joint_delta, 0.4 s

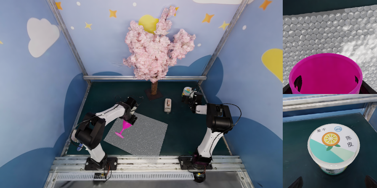R joints -8 112 54 27 -1 0, 505 -377 66, 86 -11 -51, -13 -99 0, 95. L joints -29 98 62 -44 0 0, 291 141 46, 16 -8 -98, -49 -87 -1, 80. Camera -123 59 874, 63 -1 -77, -1 -100 1

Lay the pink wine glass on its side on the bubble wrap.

R505634624528512506501 L500504485519499502459
